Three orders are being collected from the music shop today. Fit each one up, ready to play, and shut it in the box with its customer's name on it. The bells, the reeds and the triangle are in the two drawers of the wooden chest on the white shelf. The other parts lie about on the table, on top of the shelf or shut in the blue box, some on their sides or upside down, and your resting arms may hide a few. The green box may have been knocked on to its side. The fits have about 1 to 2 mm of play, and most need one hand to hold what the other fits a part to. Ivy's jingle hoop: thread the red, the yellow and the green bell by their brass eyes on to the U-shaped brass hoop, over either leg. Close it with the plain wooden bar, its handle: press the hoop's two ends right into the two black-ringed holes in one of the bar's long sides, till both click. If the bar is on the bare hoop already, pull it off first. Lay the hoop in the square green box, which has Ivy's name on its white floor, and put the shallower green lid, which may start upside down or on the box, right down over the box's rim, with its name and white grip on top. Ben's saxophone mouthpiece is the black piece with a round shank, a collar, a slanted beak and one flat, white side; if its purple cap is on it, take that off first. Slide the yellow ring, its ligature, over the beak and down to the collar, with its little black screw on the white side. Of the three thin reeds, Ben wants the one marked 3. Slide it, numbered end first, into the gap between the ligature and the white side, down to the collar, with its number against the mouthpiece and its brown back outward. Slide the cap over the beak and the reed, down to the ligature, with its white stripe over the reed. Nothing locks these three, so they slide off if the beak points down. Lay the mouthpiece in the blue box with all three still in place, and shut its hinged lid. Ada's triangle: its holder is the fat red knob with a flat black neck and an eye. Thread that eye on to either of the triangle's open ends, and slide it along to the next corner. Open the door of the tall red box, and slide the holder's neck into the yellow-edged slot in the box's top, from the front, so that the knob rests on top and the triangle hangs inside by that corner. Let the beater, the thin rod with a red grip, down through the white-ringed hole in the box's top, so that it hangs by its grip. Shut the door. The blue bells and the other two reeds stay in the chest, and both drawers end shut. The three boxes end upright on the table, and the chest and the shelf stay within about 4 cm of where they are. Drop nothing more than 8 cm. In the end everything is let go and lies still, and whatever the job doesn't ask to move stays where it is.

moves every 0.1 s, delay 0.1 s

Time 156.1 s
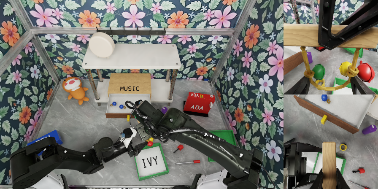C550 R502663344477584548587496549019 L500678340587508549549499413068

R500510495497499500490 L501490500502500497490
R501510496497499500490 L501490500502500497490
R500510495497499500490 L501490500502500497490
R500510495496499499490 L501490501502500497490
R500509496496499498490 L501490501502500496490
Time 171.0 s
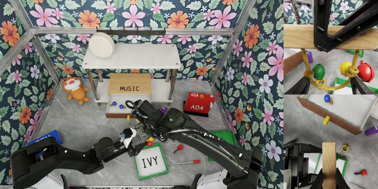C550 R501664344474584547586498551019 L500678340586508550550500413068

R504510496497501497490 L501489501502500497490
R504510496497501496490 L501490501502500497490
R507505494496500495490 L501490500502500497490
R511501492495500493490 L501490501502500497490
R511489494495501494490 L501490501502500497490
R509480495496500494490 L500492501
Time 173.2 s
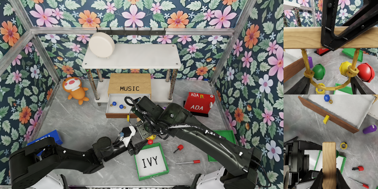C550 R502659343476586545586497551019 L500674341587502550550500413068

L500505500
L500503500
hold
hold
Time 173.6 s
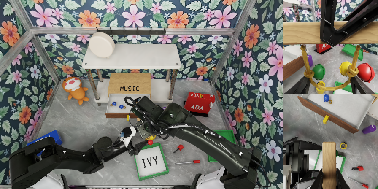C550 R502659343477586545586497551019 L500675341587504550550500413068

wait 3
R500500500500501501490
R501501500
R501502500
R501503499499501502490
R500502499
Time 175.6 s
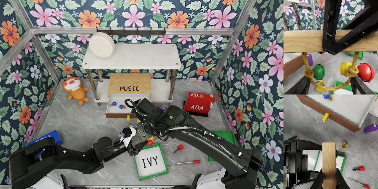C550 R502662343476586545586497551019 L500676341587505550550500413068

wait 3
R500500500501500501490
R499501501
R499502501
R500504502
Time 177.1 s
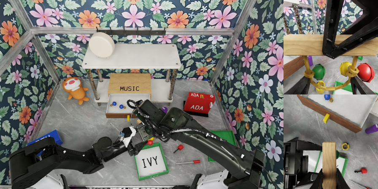C550 R502663343473585546586500551019 L500676341587505549550500413068

R501511500
R501509500499501497490 L501497500
R501508500499501497490 L501497500
R501508500499501497490 L501497500
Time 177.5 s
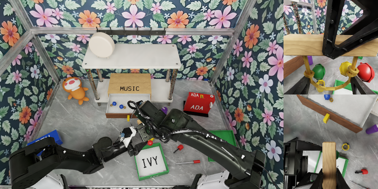C550 R502664343473585546586500551019 L500676340587506549550500413068

R501508500499501497490 L500496501
R501508500499501497490 L500496501
R501508500499501497490 L501497500
R502508501499501497490 L501497500
R502507501499501497490 L501496500
R502506501499501497490 L500495500
R501505500 L500495500
R502504500 L500494500502500498490
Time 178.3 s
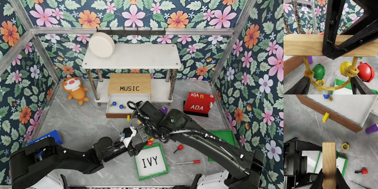C550 R502665343474585546586499550019 L500677341587507549550499413068

R502503500 L500493500503500498490
R502503500 L500492500503500497490
R501502499 L500492500503500497490
R501502499 L500492500503500497490
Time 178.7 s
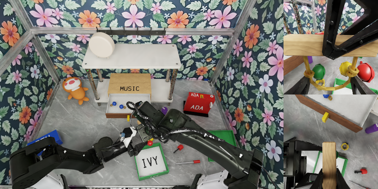C550 R502666343475585546586498550019 L500678341587508549550499413068

L500492500503500497490
L500491500503500498490
L500492500502500498490
L500492500502500498490
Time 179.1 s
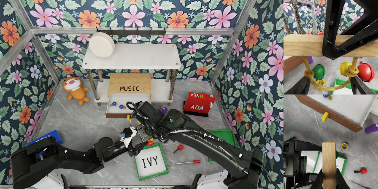C550 R502666343475585546586498550019 L500678341587507549550499413068

R500502499 L500492500502500498490
R499503498499500501490 L500492500
R499505498 L500492500
R499506498 L500492500
R499507498 L501492499501500497490
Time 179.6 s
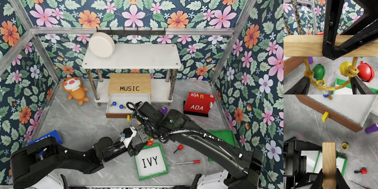C550 R502666343475585546586498550019 L500678341586508550550500413068

R500507497 L501491500501500497490
R500508497 L501491500501500497490
R501510496 L501491499501500496490
R501509497 L501490499501500496490
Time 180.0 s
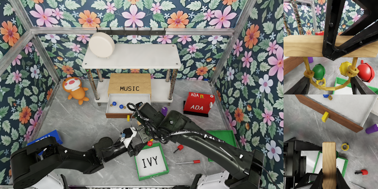C550 R502667343474584547586498550019 L500679341586508550550500413068

R501508497 L501489499501500496490
R501508497497500498490 L501489500501500496490
R501508497497500498490 L501489500501500496490
R501507497497500498490 L501489500502500496490
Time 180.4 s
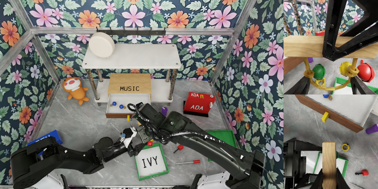C550 R502667343474584547586499550019 L500679341586509550550500413068

R501507497497500498490 L501490500502500496490
R501507497497500498490 L501490500502500497490
R501507497497500498490 L501490500502500497490
R502508495496500498490 L500490500502500497490
R503509494494500499490 L500490500502500497490
R503510493493500499490 L500490500502500497490
R503511492492499499490 L500490500502500497490
R503510492492499499490 L500492501502500497490
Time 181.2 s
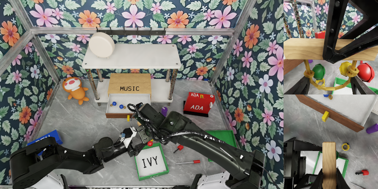C550 R502667343474584547586499550019 L500678340587508549550500413068

R503510493493500499490 L500492501502500497490
R503510493493500499490 L500492501502500497490
R503510493493500499490 L500492501502500497490
R503510493493499499490 L500492501502500497490
R503510493493500499490 L500492501502500497490
R503510494493500498490 L500492501502500497490
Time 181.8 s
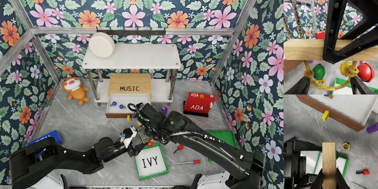C550 R502668343473585546587500550019 L500678340587508549550500413068

R503510493494499498490 L500492501502500497490
R503509493494499498490 L500492501502500497490
R503509493494499499490 L500491501502500497490
R503509493494499499490 L500491501502500497490
R504505495495500497490 L501491501502500497490
R506500496497501496490 L501491500502500497490
R505495497498501496490 L501492500502500497490
R503491498500501496490 L500493500502500497490
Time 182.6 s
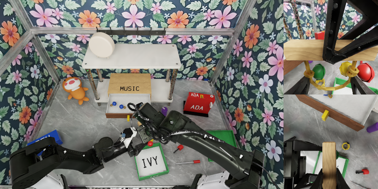C550 R503667343474585546587499550019 L500678340587508549549500413068

R500490499500500498490 L499495500
R498488500501500499490 L498498499
R499490500
R499492499 L498502499
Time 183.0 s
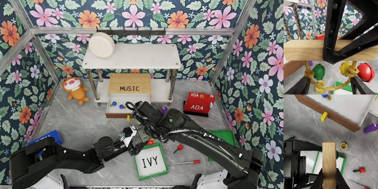C550 R503665343477585547587496550019 L500675341587505549549500413068

R499494499 L498504499
R499495499 L499504499
R499495499 L499504499
R499495500 L499504499
R499495500 L498504499
R499495500 L499504499
R500492498 L499504499
R502490497499500500490 L499504499
R501486498499500501490 L499504499
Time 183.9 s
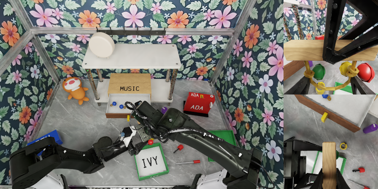C550 R503664343477585547586496550019 L500675341587504549549500413068

R500484499500501502490 L499506500
R500487499 L499508500498500503490
R500490500 L499511500498500503490
R500491500 L499512500498500504490
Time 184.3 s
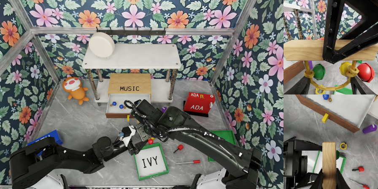C550 R502662343477586546586496550019 L500673341587501549549500413068

R500491500 L499511500498500504490
R501490501 L500510500498500503490
R501489501 L500510500498500503490
R501490501 L500509500498500503490
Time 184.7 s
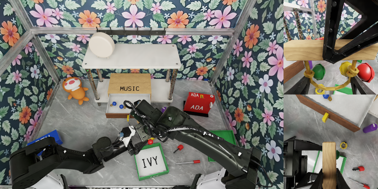C550 R502662342478586546587496550019 L500673340587501549549500413068

R501491501 L500510501498500504490
R501493502 L500512501497499504490
R501493502 L500512501497499504490
R500494502 L500512501497499504490
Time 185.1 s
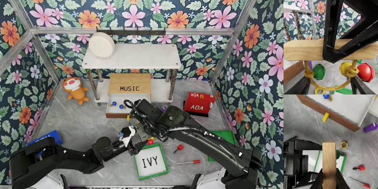C550 R502662342477586545587497550019 L500672340587500548548501413068

R501494502 L499512502497499504490
R500494502 L499512502497499504490
R500494502 L500512502497499504490
R500494502 L500512501497499504490
R500495503 L500512501497499504490
R500495503 L500511502497499503490
R500495503 L499511502497499503490
R500495503 L500511501497499503490
R500495503 L500510501497499503490
R500495503502500501519 L500510501497500503490
R500495502502500501519 L499510501497500503490
R499495502502500501516 L500510500497500503490
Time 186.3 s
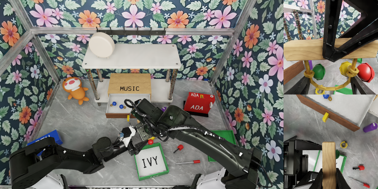C550 R503660343477585547587497549028 L500675340587503550550501413068

R495505495498497500500 L501495498
R492514493495496498500 L503483498503502494490
R492516493495496498500 L503481498504502493490
R493515494495497498500 L503482498504502493490
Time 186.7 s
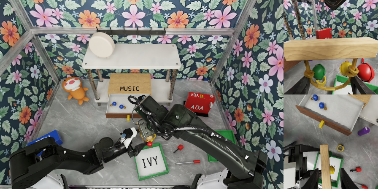C550 R504656345476583551588496546036 L499680341586511550551500414068

R495513494495497498500 L503482499504502493490
R496509495497498499500 L503485499503502494490
R498505496 L502489499502501496490
R500502498 L502493500
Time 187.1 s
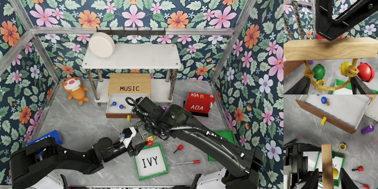C550 R503660343477585547587497548036 L500677340587506550550500413068

L501496501
L501498501
hold
hold
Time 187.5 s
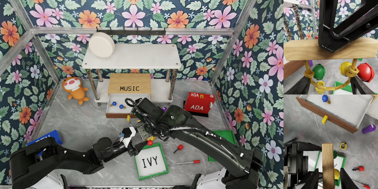C550 R502660343476585547587497549036 L500675340587504549550500413068

hold
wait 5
R508495493498500497500
R516491486497499494500
R522485497495502490500
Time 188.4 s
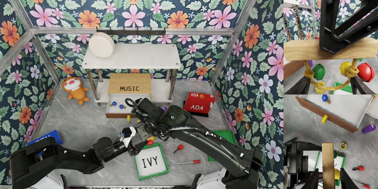C550 R503660343477586546587497549036 L500675340587503550550500413068

R524479510493504488500
R532492523491506488500
R541513529487507488500
R553530518483506489500 L500507500499500503490
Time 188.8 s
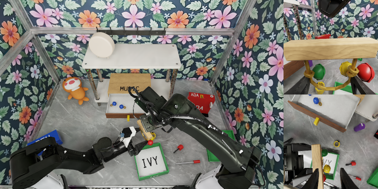C550 R510654348485588544590493543036 L500675340587503550550500413068

R554533510483504492500 L500513500498500506490
R557537503482502493500 L499527496494501515490
R559536500483502494500 L498540493490503523490
R560532500484503495500 L494545486486504532490
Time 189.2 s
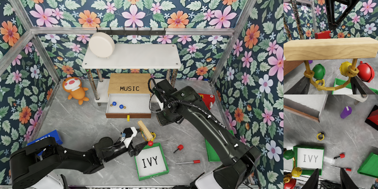C550 R529665354498595531594491534037 L500679340586511549550499413068

R560531500484503496500 L490545480484505537490
R560531501484503496500 L487540475483506542490
R560533502483503495500 L484541470482508546490
R559536503482504495500 L481540468482508548490
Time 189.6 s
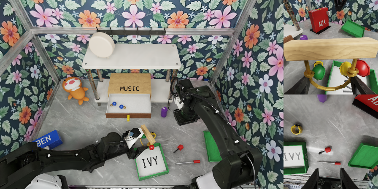C550 R552674356506598518596489524037 L500685337580542542546502411068

R559538504482504495500 L478539468481508548490
R558540502483505496500 L476537467481508549490
R557541500484505498500 L475539468481508550490
R549545489484505501500 L472540467481508551490
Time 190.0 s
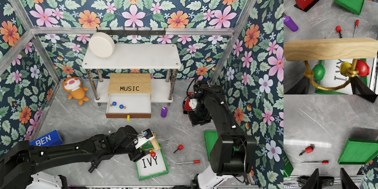C550 R572685359511599503598489516037 L502687331562574527538503407068

R543549479485505504500 L469536466480508551490
R531545470486504506500 L471531468481508549490
R522539469487504507500 L472525470482508547490
R512528474488503506500 L476522473485508541490
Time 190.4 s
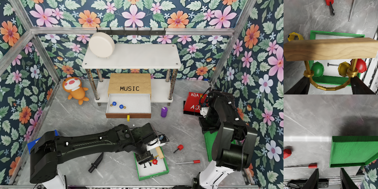C550 R587699354509599490599492507037 L506692326530595510530501405068

R506520477489503506500 L479519476487507535490
R500512483491501505500 L482515481491506526490
R497508485492500505500 L487511486494504518490
R495505487493500504500 L482507488495503514490
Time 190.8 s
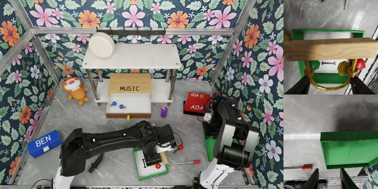C550 R590704350507599486600493504037 L510696324509600501525499403068

R494505487493500504500 L480505489496503512490
R494505487492500504500 L477505489496502511490
R495504488493500504500 L477506490497502511490
R495503488493500504500 L478506490497502511490
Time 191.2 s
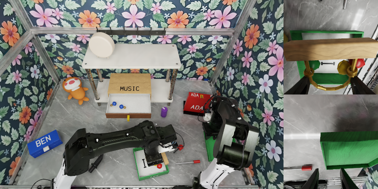C550 R590704349507599485600494504037 L511696324507600500525498403068

R496502490494500503500 L478506490497502511490
R497500493496500502500 L480506490497502510490
R498500496 L483505492497502508490
L487505494498501507490
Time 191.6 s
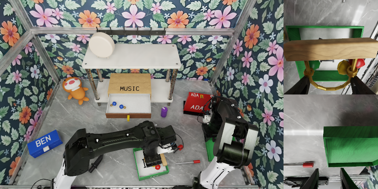C550 R589705347504598480600497505037 L509697322503600498523498403068

L491504497499501505490
L494504498499500503490
L497502500
hold
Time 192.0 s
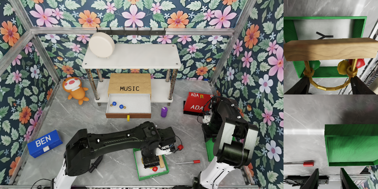C550 R589705346504598479600497505037 L506698321498600497523497403068

hold
hold
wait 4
L506507502501500497490
L511515505501501495490
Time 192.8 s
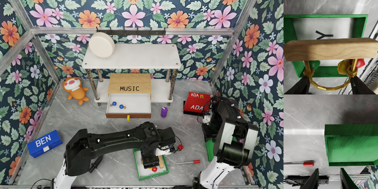C550 R589705346504598479600497505037 L506698321497600497523497403068

L511525505500502495490
L510528504500502496490
L509524504500502497490
L505521507
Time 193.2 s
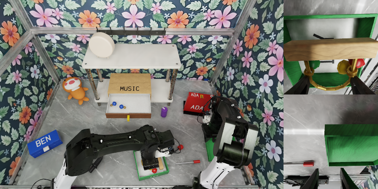C550 R589705346504598479600497505037 L506705321498600497521497402068

L503517509500501499490
L502513509
L502511509
L501510509
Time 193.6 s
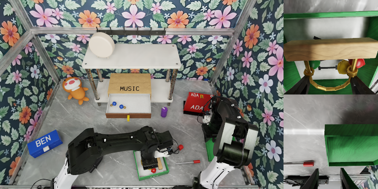C550 R589705346504598479600497505037 L506709323498600497520497402068

L501510509
L501509508
L500510507
L500510505499499500490
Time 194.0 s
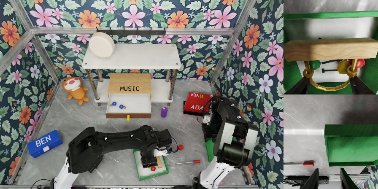C550 R589705346504598479600497505037 L505711325498600497520498402068

L498512505
L497513503
L497512501498499502490
L495512499498500503490
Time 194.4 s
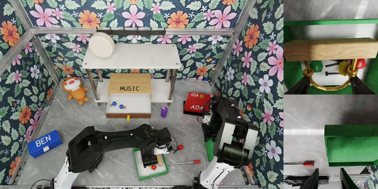C550 R589705346504598479600497505037 L506711327501600498521498402068

L494512498498500504490
L494512498498500504490
L494511498497500504490
L494511498498500504490
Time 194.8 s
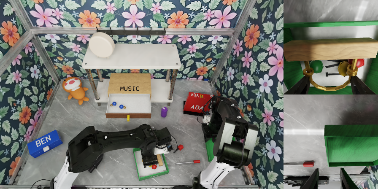C550 R589705346504598479600497505037 L507712328501600498520498402068

L494511498498500504490
L494511498498500504490
L494511498498500504490
L494510498498500504490
L494508498498500504490
L494508498498500504490
L494508498498500504490
L494508498498500504490
L494508498498499504490
L494508498498499504490
L494508498498500504490
L494508498498500504490
L494508498498500504490
L494508498498499504490
L494508498498499504490
L494508498498499504515
L494508498498499504515
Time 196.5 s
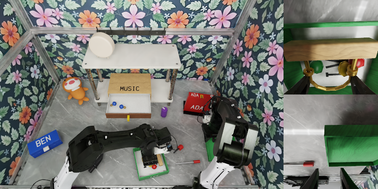C550 R589705347504598480600497505037 L507712328501600498520497402070

L494507498498499503511
L499497500
L504490501501500497500
L506489501502500496500
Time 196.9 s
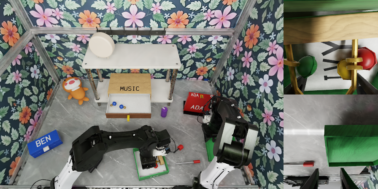C550 R589705347504598480600497505037 L504717327494600495521496402082

L506489501502500496500
L506490501502500496500
L506490502502500496500
L505492502501500497500
L504495502
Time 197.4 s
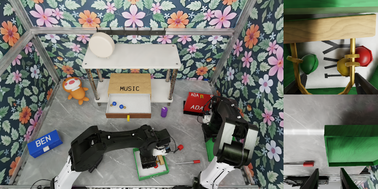C550 R589705347504598480600497505037 L504715327496600495521496402082

L503499501
L503499500
L503499501
L503499501
L502500501
hold
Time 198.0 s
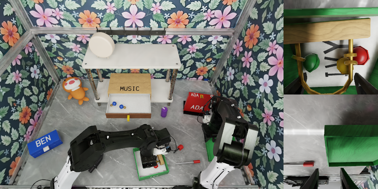C550 R589705347504598480600497505037 L505714327498600496521496402082

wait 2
L497495498500500502500
L494489497499500503500
L492483497499500504500
L489479496498500504500
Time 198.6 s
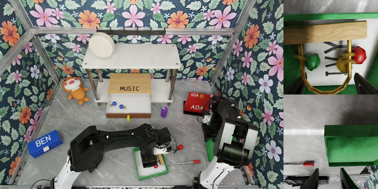C550 R589705347504598480600497505037 L505712327498600496521496402082

L493471499500498502500
L497464502502497500500
L499458517511488492500
L496456530518480486500
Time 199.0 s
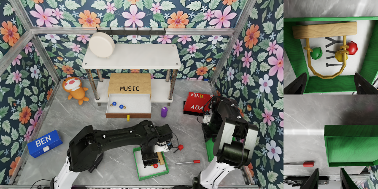C550 R589705347504598480600497505037 L506704328499600496522497403082

L483464539523471482500
L476473546526466480500
L470483548526464480500
L471485548527464479500
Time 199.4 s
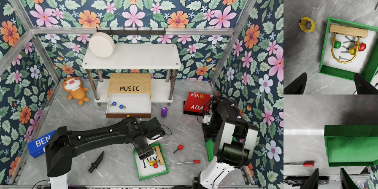C550 R589705347504598480600497505037 L499693335513598517546509412082

L471484547527464478500
L471480548528463478500
L470477548529463477500
L469476548529463477500
